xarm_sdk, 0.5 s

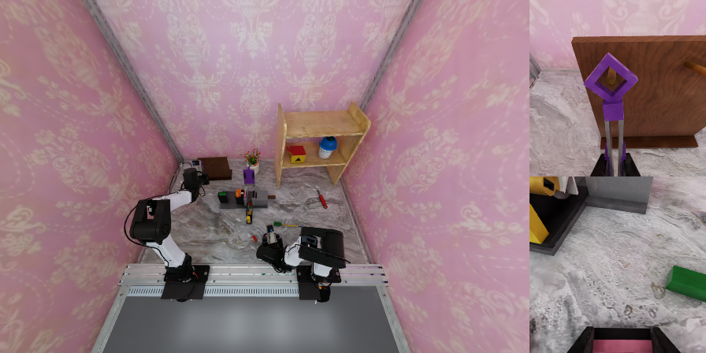R 182 -79 13, 82 21 -54, 25 -97 0, 43. L 505 318 141, 90 8 -43, 9 -100 0, 13. Camera -111 -54 898, 62 0 -79, 0 -100 0
right.set_servo_cartesian([182.3, -79.0, 12.9, 179.7, -57.6, 14.5])
right.set_gripper_position(397)
left.set_servo_cartesian([504.8, 317.9, 141.4, 179.7, -64.5, 5.2])
left.set_gripper_position(118)

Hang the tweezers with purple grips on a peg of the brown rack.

right.set_servo_cartesian([174.2, -82.7, 56.9, 175.1, -43.0, 24.0])
right.set_gripper_position(346)
left.set_servo_cartesian([527.8, 320.0, 142.7, 178.5, -74.4, 6.1])
left.set_gripper_position(0)
